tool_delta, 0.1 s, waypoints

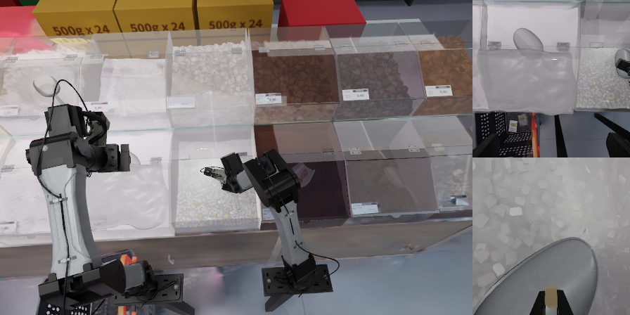R -38 1000 557, -25 82 52, 27 -46 85, 12. L -339 618 397, -5 87 48, 100 1 8, 92. Camera 1064, 0 84 55, 100 1 0

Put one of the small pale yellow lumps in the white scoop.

R502502500500500500495 L500500500
